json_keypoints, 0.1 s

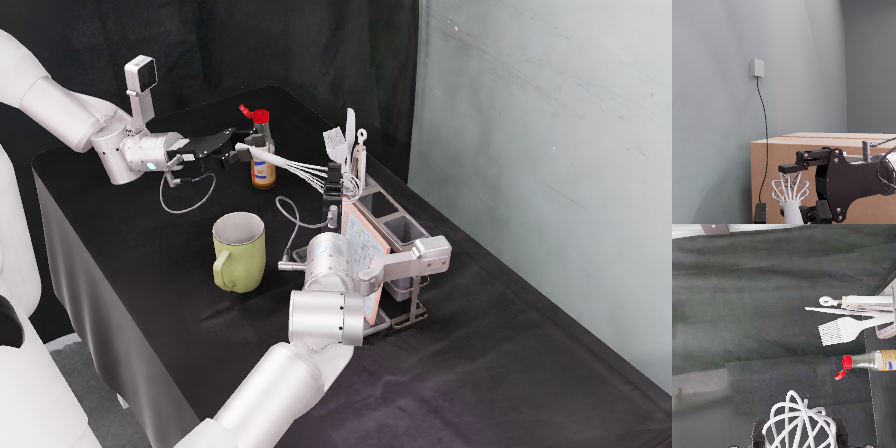R 491 -56 282, 55 83 0, -3 2 -100, 44. L 424 65 300, 51 -80 32, -84 -54 1, 33. Camera 0 -828 931, 43 66 -61, 85 -53 1
{"right": {"points": [424.6, -156.3, 282.5, 491.9, -56.9, 314.2, 490.3, -55.9, 250.4]}, "left": {"points": [363.0, 161.0, 261.4, 401.9, 51.0, 300.3, 446.8, 79.7, 299.9]}}

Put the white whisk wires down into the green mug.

{"right": {"points": [424.6, -156.3, 282.6, 491.7, -56.7, 304.6, 490.5, -56.0, 259.9]}, "left": {"points": [363.0, 161.1, 261.3, 415.9, 60.1, 300.2, 432.8, 70.9, 300.0]}}
